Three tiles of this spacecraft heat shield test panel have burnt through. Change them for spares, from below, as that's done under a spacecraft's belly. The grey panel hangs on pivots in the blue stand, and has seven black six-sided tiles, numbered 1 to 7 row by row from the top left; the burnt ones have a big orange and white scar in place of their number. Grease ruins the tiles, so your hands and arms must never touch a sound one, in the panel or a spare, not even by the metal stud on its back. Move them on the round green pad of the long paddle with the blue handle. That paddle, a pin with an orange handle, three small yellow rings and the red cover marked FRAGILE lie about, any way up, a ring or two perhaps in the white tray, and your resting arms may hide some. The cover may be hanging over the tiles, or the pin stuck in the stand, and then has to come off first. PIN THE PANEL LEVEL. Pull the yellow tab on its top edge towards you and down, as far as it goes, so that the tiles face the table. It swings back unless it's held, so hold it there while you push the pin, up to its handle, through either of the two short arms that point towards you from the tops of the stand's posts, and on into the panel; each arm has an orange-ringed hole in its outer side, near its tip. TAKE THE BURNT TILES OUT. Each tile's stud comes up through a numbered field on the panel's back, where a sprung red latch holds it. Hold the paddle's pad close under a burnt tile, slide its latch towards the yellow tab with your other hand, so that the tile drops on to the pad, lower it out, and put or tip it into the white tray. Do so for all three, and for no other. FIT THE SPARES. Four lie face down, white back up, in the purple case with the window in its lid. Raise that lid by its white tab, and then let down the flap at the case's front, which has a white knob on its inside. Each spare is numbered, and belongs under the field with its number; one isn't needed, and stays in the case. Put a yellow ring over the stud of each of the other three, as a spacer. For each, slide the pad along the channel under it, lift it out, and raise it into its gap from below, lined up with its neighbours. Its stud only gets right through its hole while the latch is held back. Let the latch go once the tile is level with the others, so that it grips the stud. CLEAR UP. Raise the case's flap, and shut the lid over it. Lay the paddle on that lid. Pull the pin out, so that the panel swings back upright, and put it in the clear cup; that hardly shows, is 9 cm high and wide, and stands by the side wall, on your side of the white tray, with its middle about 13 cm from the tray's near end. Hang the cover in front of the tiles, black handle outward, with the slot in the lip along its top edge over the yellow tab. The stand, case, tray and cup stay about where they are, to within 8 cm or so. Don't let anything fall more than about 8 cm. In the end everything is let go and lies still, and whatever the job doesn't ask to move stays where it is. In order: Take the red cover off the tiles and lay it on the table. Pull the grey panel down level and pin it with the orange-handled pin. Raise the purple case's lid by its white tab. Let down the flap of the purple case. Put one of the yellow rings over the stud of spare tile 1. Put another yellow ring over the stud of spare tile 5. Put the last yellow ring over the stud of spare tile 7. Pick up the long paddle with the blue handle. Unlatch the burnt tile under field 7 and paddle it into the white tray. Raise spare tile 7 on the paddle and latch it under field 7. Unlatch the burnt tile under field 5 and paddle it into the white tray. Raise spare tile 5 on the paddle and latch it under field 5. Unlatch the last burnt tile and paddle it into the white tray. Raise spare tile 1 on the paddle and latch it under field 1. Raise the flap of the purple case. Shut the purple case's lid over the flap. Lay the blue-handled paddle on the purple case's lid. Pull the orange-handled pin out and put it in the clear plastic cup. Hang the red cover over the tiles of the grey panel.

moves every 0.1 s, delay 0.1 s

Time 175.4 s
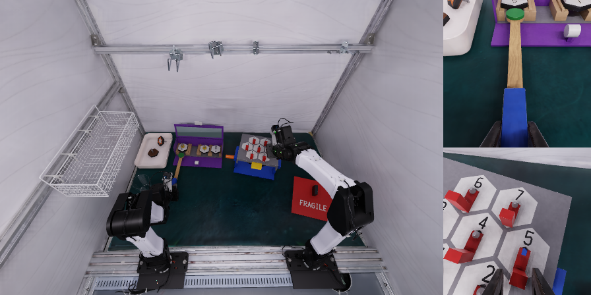C549 R563673398496575566600497509027 L436713374507547588600500492020

L500502497
L499503497
L499503497
L499502498
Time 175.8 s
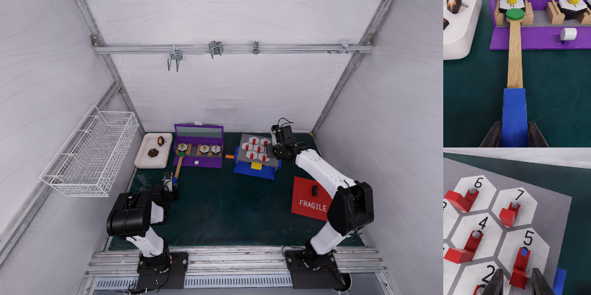C549 R563673398496575566600497509027 L436712374507546589600501492020

L499502498
L499502499
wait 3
L497502502499499500490
L495504503499498500490
L495503503
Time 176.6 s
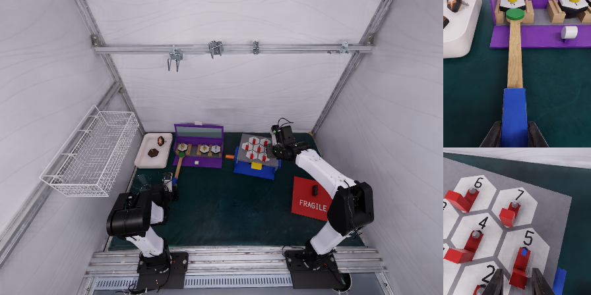C549 R563673398496575566600497509027 L436713373507547588600501492020

L496502505499499500490
L496500508500499500490
L497502508
L498504507499499500490
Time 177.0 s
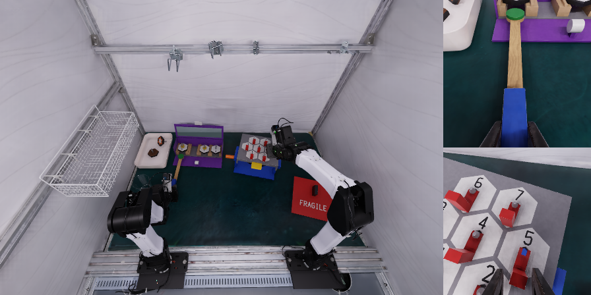C549 R563673398496575566600497509027 L435715373506549587600500493020

L499500506
L499496507
L499496506
L499496506
L499496506
L499496506
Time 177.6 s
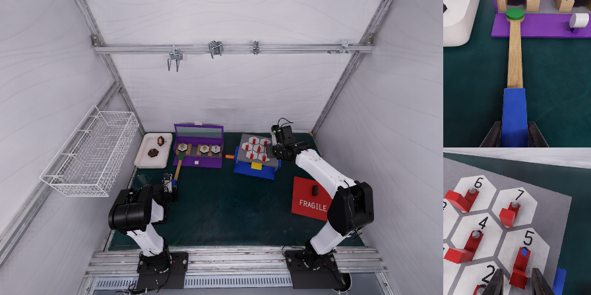C549 R563673398496575566600497509027 L435717373506550586600500493020

L499497505
L499499503
hold
hold
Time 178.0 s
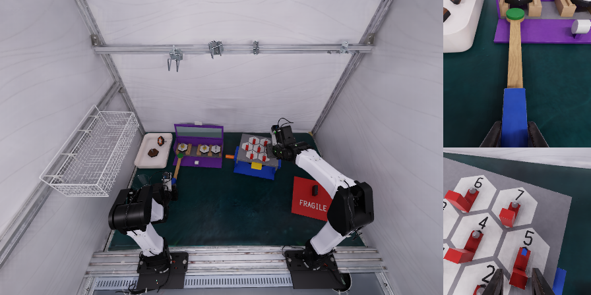C549 R563673398496575566600497509027 L434715375505549587600501494020

hold
hold
hold
hold
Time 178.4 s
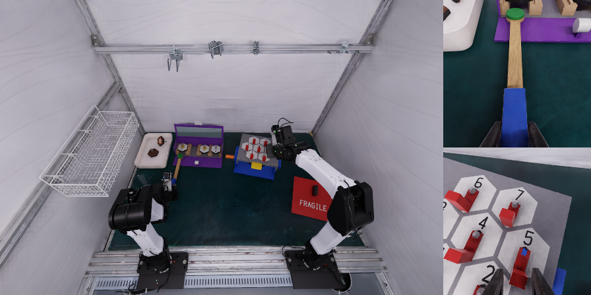C549 R563673398496575566600497509027 L434716375505549587600501494020

hold
L503500500500501500490
L506500500500502500490
L506500500
L505500500
L503500500
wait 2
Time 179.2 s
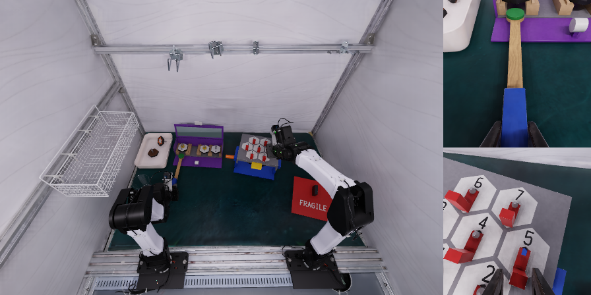C549 R563673398496575566600497509027 L435716375506549587600501493020

hold
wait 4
L500501503
L499501506
L499502509
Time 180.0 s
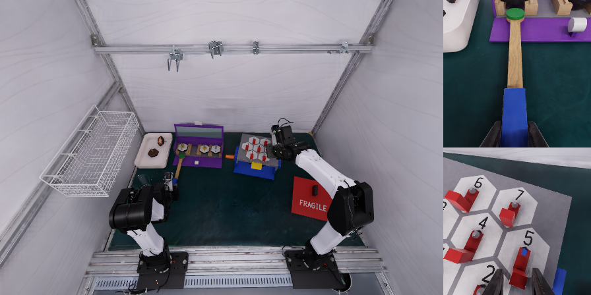C549 R563673398496575566600497509027 L436716375506550587600501493020

L499501510
L499501512
L500501514
L500501517501501499490
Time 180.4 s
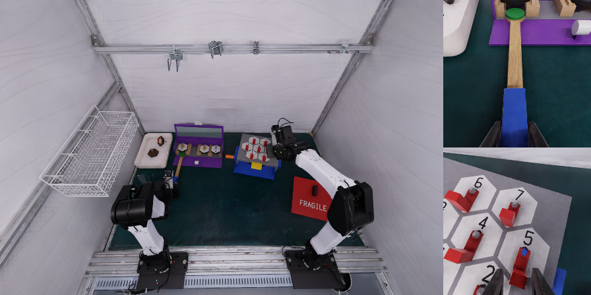C549 R563673398496575566600497509027 L435716379506550587600501493020

L500502517
L500502517
L501501517501501499490
L502501516
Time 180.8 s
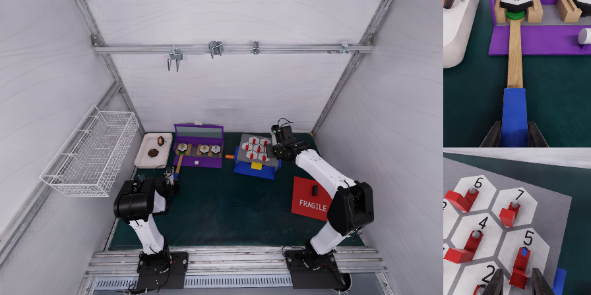C549 R563673398496575566600497509027 L435717385506549587600501492020

L502502513501501500490
L502502507
L501501503
L500496501
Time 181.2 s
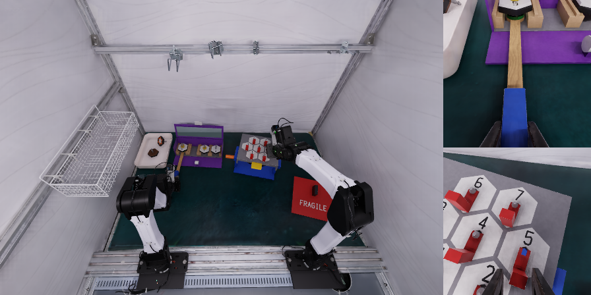C549 R563673398496575566600497509027 L435717388507548587600501491020

L500493501502501500490
L500488501504501500490
L500482501505501500490
L500479501506501500490
L500476501507501500490
L500481500505501500490
L501486499504501500490
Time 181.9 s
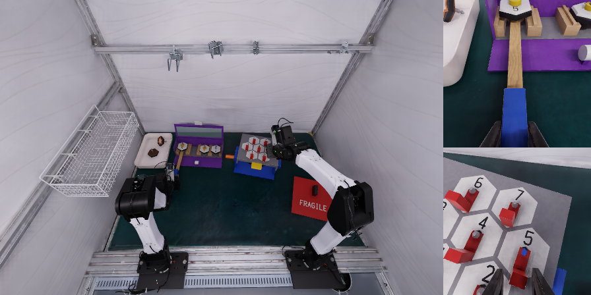C549 R563673398496575566600497509027 L435714389507546589600501492020

L501489498503501500490
L501490499503501500490
L500490499503501500490
L500489499504501500490
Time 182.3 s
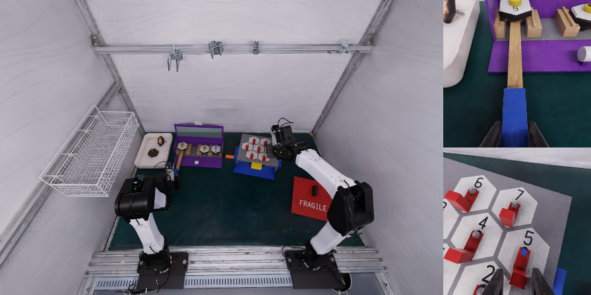C549 R563673398496575566600497509027 L435714389507546589600501492020

L501490499504501500490
L502493500503501500490
L501495501
L500495502
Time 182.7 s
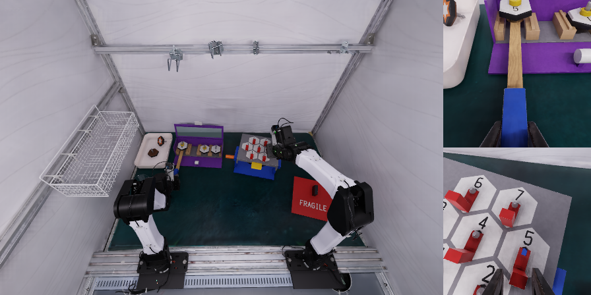C549 R563673398496575566600497509027 L436713388507545589600501491020

L500495502
L501497501
hold
hold
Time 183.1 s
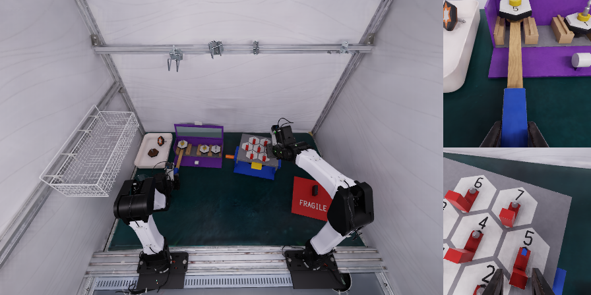C549 R563673398496575566600497509027 L436711389508543590600501491020

hold
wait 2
R499501498 L499502494497500500490
R498502496499499500500 L498503487495500500490
R499502496 L499500477494500499490
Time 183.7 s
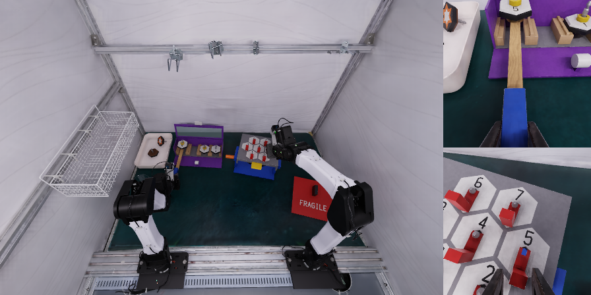C549 R563674398496575566600497509027 L436711388508543590600502491020

R499500497 L499500470492500499490
R499500498 L496501467491498499490
R499499498 L494502468490497499490
R499500498 L501504471490496499490
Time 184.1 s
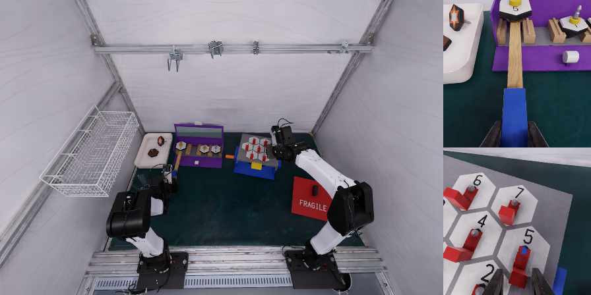C549 R563674398496576565600497509027 L436706381507543590600501491020

R499499498 L508506473490496498490
R499499498 L517508479491496499490
R499500498 L523509484491495499490
R499501498 L525509487492494499490
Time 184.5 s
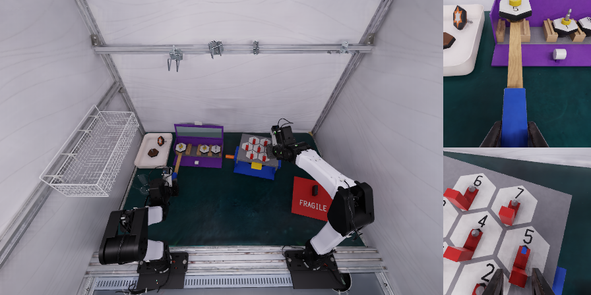C549 R563674398496575566600497509027 L440702375507545589600500492020

R499502498 L522508488493492500490
L518507487494491500490
L516506487494491501490
L514505486495490501490
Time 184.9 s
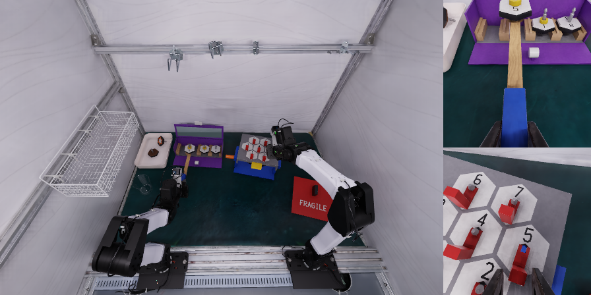C549 R563674398496576565600497509027 L451700372508546588600499491020

L514504486495490502490
L514504485496491502490
L514504485496491502490
L514504485497491502490
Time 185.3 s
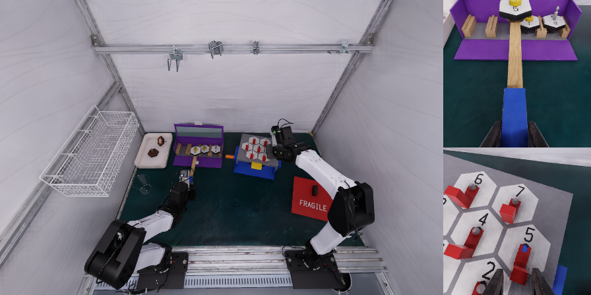C549 R563674398496576565599497510027 L461700367508547588600498492020

L515504485498491502490
L517505484498491502490
L519506484499491503490
L521507483499491503490
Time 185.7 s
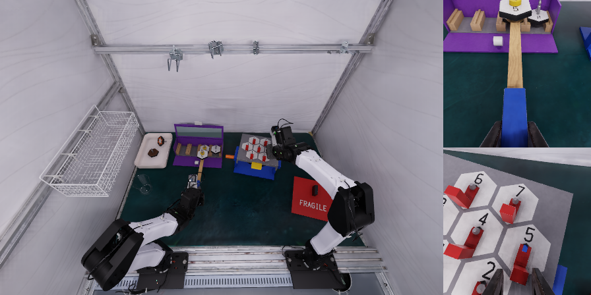C549 R563674398496576565599497510027 L471700361509548587600497491020

L522508483499491503490
L510506490500491503490
L509506489500491504490
L512507487501492505490
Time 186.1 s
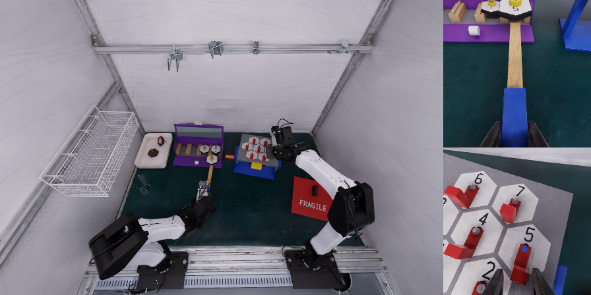C549 R563674398496576565599497510027 L482702354511549587599496489020

L515507485501493505490
L520508484501495505490
L518507484501494505490
L521507484502495506490
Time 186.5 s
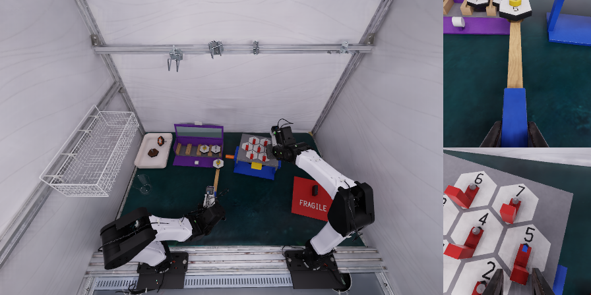C549 R563674398496576565599497510027 L492704348514549586599495487020

L511505489502494506490
L511507491502494507490
L514508491503495508490
L522510490503496509490
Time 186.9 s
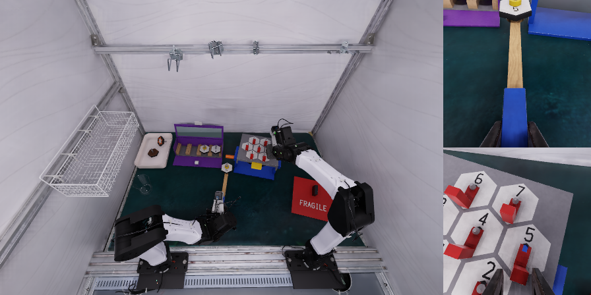C549 R563674398496576565599497510027 L502706342517549585599493484020

L514508492503497509490
L513507495503496509490
L515507496504496509490
L524509495504497510490
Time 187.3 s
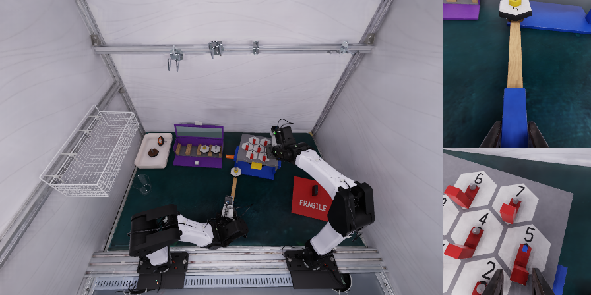C549 R563674398496576565599497510027 L512708338520550584598492481020

L515508495504497510490
L514506496504497510490
L516505497504497511490
L525505496505499512490
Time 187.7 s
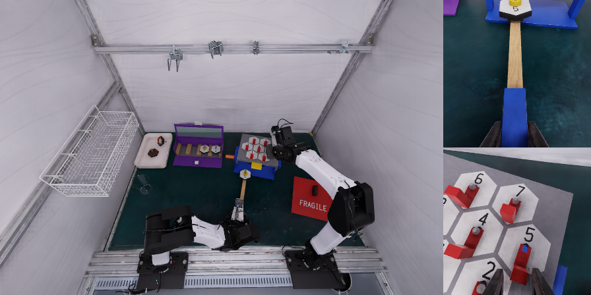C549 R563674398496576565599497510027 L523709335523551583597492478020

L514506497505498511490
R500500500500500500483 L513505499504499513490
R500500500500500500483 L515505503504500515490
R500500500500500500491 L514504504504500514490
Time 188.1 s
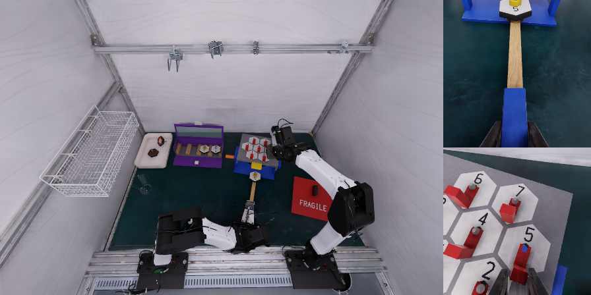C549 R563674398496576565599497509018 L534708332526551582596492474020

R499500500500499501494 L511504516503501515490
R499499500500500501494 L506505527501501519490
R499499500500500501494 L505507526501501518490
R499500500500500501504 L505506533500500518490
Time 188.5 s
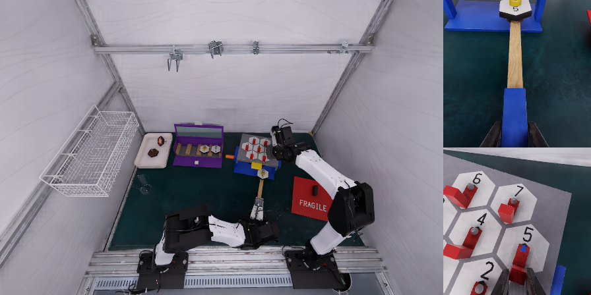C549 R563674398497576565600497509017 L543706336527551582596494472020

L505507533499501520490
L506508531499502519490
L505506530499501517490
L501506525499501516490
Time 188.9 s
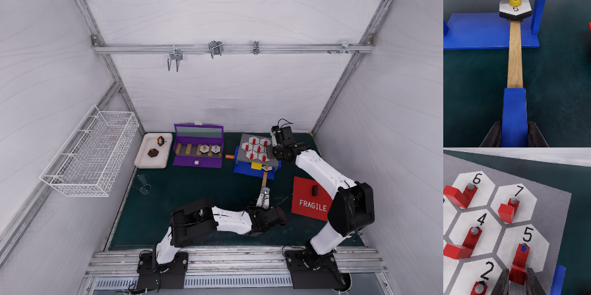C549 R563674398497576565600497509017 L549702346525553581596499471020

L500507519499500515490
R499500498 L496504513500499512490
R498500497500499500500 L493502508501498510490
R498500495 L491501506502498508490
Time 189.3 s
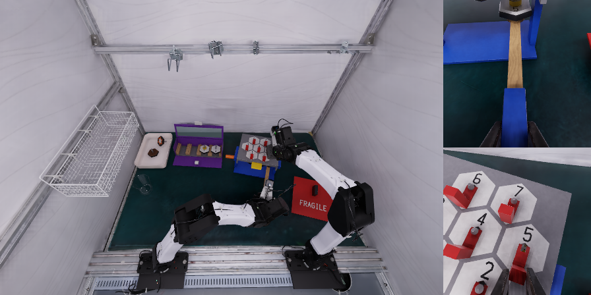C549 R563674397496576565600497509017 L552700352525554580595501469020

R498500494 L492499506502498507490
R498500494 L492496506502497506490
R498500493 L492493507502497505490
R498500493499498500500 L493490507503497504490
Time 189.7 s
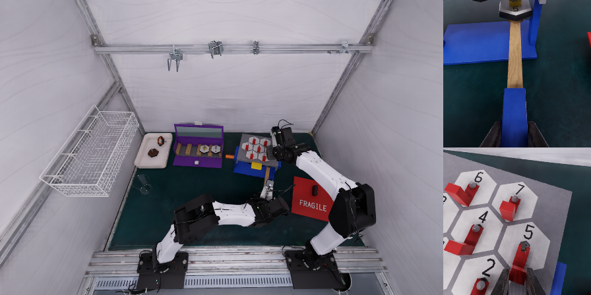C549 R563674397496575566600497510017 L552700352525554580595502469020

R497500491 L493487507503497503490
R497500491 L493485507503497503490
R498500493 L493485506503497503490
R498500495 L493486506503497503490
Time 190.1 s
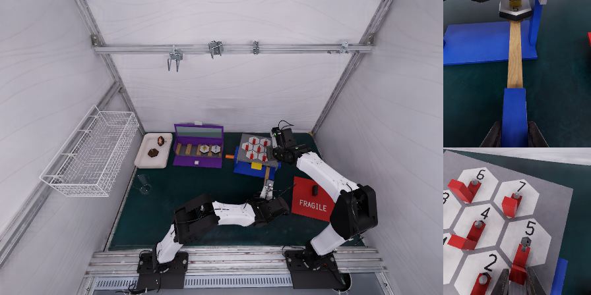C549 R562674395495575566599497510017 L552699352525554580595502469020

R498500496 L493487506503497503490
R498500496 L493488506503497503490
R498500496 L493489506503497504490
R498500496 L493489506503497504490
R499500496 L493489506503497503490
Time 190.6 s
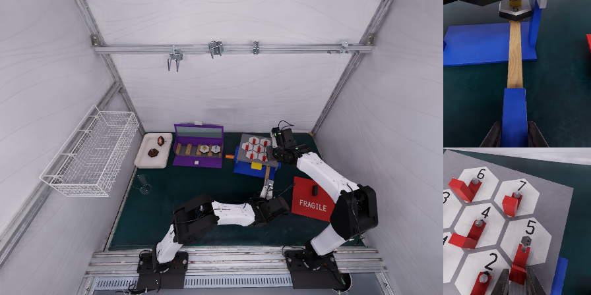C549 R562674395495575566599497510017 L552698352525554580595501469020

R499500496 L493491505503497503490
R499500497 L494495504502497503490
R499500498 L496499502501498502490
R499500498 L498502501
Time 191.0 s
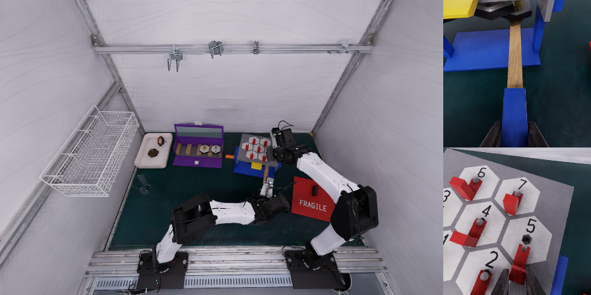C549 R562674395495575565599498510017 L551695353523552582596504471020

R499500498 L499504500
R499500498 L500504500
R499500498 L500504500
R499500498 L500504500
L500504500
L500503500
L500503499
L500503499
L501503501
L502503502
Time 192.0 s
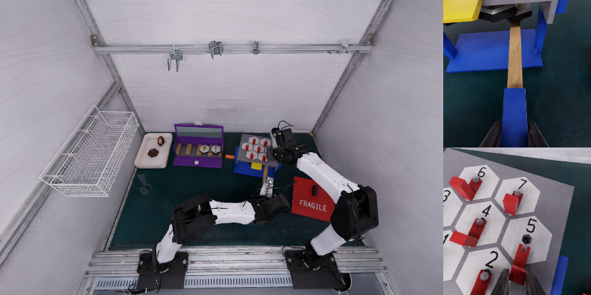C549 R562674394495576565599497510017 L550695354522552582596505472020

L502503502
L503503501
L503503500
L503503500
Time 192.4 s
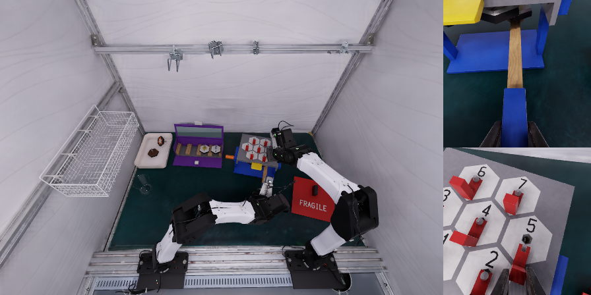C549 R562674394495576565599497510017 L550695354521552583596505472020

L503503500
L503503500
L503502500
L503503500
L503504500
L501505499
L501504499
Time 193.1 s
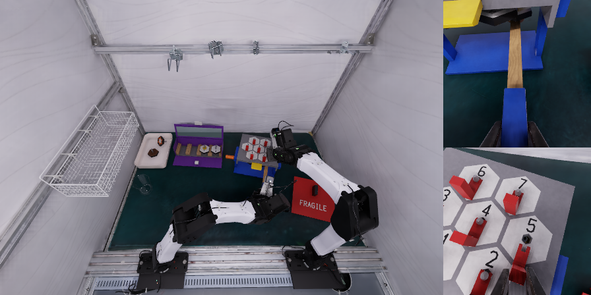C549 R562674394495576565599497511017 L551695354521552583596504472020

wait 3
L501501497
L502501495
L502501495
L501501497
L500501498
L500501498
L500501498
L500501498
L500501498
L500501498
hold
